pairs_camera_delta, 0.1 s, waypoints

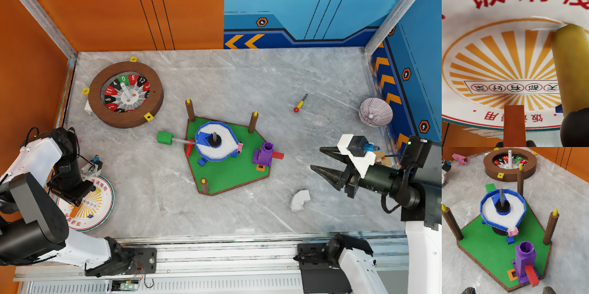R 228 28 592, -77 -30 56, 53 -79 30, 44. L -433 164 774, -22 73 65, 92 38 -12, 13. Camera 837, 0 -36 -93

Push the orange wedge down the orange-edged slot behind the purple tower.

R: position x=+0 y=-1 z=+0 rotation rx=-0.1 ry=+0.0 rz=+0.1 | L: position x=+35 y=-34 z=-70 rotation rx=+7.3 ry=-7.6 rz=+0.9 grip=-13
